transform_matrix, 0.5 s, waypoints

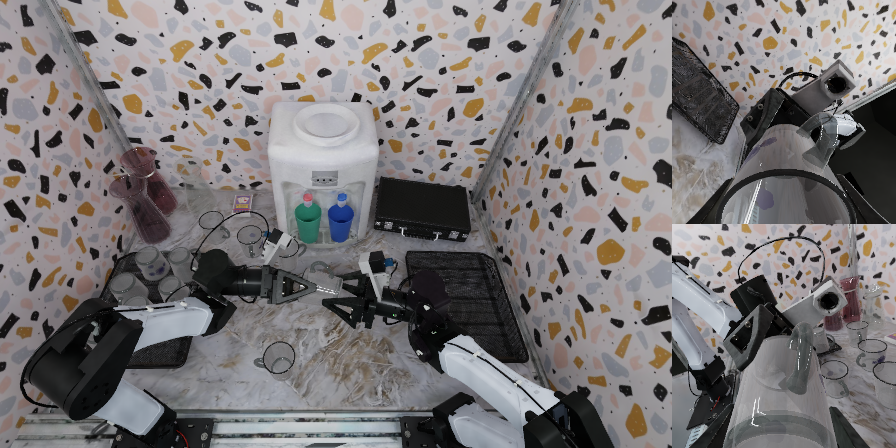R 219 -53 255, 25 97 -1, 93 -24 -28, 65. L 228 -9 250, -7 -99 9, -46 11 88, 73. Camera -127 -31 872, 65 -3 -76, -1 -100 4
right matrix: 0.278 0.929 0.246 0.219 -0.059 -0.239 0.969 -0.053 0.959 -0.284 -0.012 0.255; gripper: 0.065
left matrix: 0.885 -0.461 -0.072 0.228 -0.022 0.113 -0.993 -0.009 0.466 0.880 0.090 0.250; gripper: 0.073

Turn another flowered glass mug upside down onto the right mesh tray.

right matrix: 0.271 0.929 0.252 0.219 -0.059 -0.246 0.968 -0.055 0.961 -0.277 -0.012 0.256; gripper: 0.048
left matrix: 0.884 -0.461 -0.074 0.227 -0.023 0.114 -0.993 -0.006 0.467 0.880 0.090 0.250; gripper: 0.098
